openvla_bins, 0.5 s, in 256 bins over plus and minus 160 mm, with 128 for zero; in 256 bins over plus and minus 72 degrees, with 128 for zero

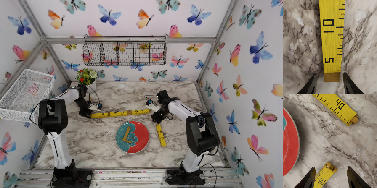R 97 161 915, -28 47 83, 67 -53 52, 55. L -369 147 990, 11 64 76, 7 76 -65, 48. Camera 884, 0 -63 -77

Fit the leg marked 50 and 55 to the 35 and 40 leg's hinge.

140 174 103 124 163 159 147 128 120 119 128 128 128 132
